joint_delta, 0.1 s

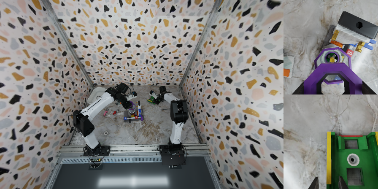R joints 6 116 82 -34 -23 -41, 453 -198 68, 33 42 -85, 78 -62 0, 29. L joints -34 103 99 -65 11 23, 321 50 207, 20 -36 -91, -86 -51 2, 71. Camera -138 -48 898, 64 -2 -77, -1 -100 1

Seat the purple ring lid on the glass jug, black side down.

R500500500500500500501 L489493472558499472459
